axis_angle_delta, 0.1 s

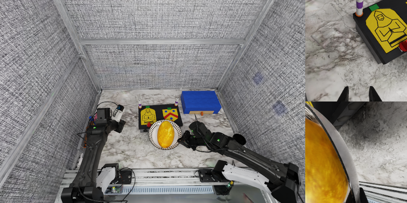R 158 -85 160, 29 56 -77, -39 -66 -64, 8. L 267 264 200, 61 -28 -74, -43 -90 0, 27. Camera -133 81 889, 63 -1 -77, -1 -100 0

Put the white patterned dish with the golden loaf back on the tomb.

right position: 4.2 1.6 2.2; rotation: 0.20 -0.26 -0.94 10.5; gripper: 0.0
left gripper: 2.8
